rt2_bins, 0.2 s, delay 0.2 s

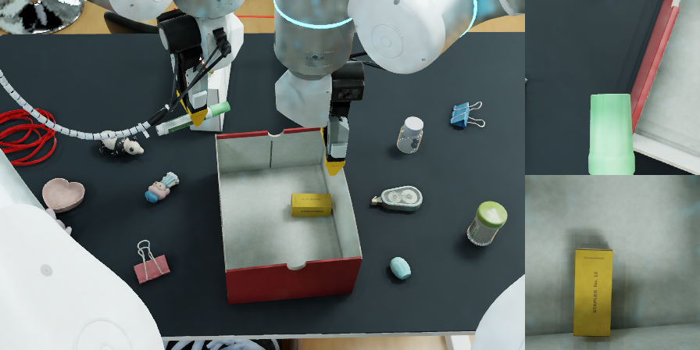R 689 -73 136, -1 -1 -100, 100 4 -1, 38. L 756 144 158, 0 0 -100, -89 -46 0, 17. Camera 91 41 843, 62 -1 -78, 0 -100 1

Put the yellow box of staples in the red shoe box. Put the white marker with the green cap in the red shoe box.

0 132 92 103 129 129 132 121 102 99 128 129 128 110 255
